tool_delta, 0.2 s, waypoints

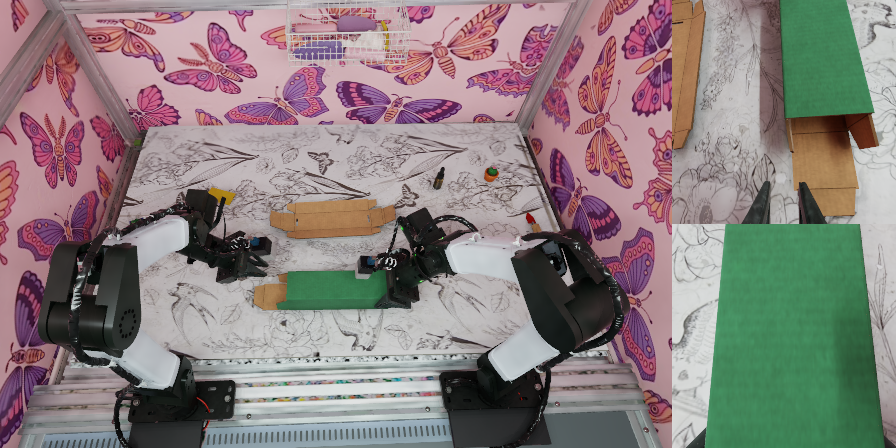R 94 848 374, -59 81 -2, -1 2 100, 67. L -163 807 406, 69 72 3, -4 8 -100, 18. Camera 877, 0 84 54, 100 0 0

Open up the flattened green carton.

R501507501494498503494 L500518501495503495499
